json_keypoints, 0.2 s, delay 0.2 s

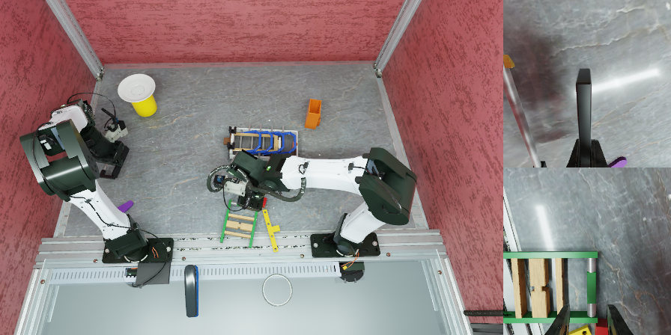R 131 -8 67, 7 33 -94, 98 -21 0, 35. L 278 401 49, -4 -15 -99, -21 -96 16, 8. Camera -195 -17 917, 46 -2 -89, -3 -100 0
{"right": {"points": [123.1, -47.9, 180.0, 104.8, -2.2, 67.2, 158.2, -13.8, 67.1]}, "left": {"points": [282.8, 419.0, 167.4, 275.2, 387.5, 51.0, 281.2, 414.2, 46.7]}}

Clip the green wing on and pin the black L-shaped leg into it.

{"right": {"points": [123.0, -47.8, 180.3, 105.3, -2.2, 67.5, 157.7, -13.7, 67.4]}, "left": {"points": [279.1, 418.4, 182.9, 273.3, 391.4, 65.7, 277.6, 410.8, 62.7]}}
